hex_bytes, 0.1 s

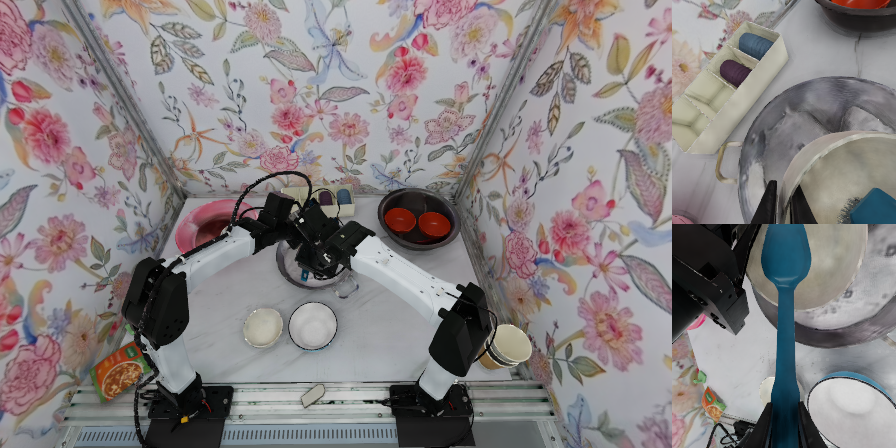R -74 656 407, -40 86 32, 85 48 -23, 19. L -96 701 568, 41 68 61, 63 27 -73, 10. Camera 872, 0 77 64, 100 0 0

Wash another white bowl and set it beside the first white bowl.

8078048217FE7F77FDFFF800800800800800800FFF
